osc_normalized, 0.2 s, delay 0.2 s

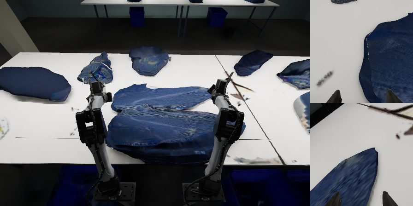R 620 -419 172, 82 -32 -48, -51 -79 -35, 54. L 559 377 137, 71 9 -70, 18 -98 6, 57. Camera -118 34 850, 66 -1 -75, 1 -100 1

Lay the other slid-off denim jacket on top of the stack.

[0.022, 0.022, -0.020, -0.022, 0.003, 0.002, -0.17, 0.022, 0.001, -0.016, 0.001, 0.001, -0.008, -0.23]
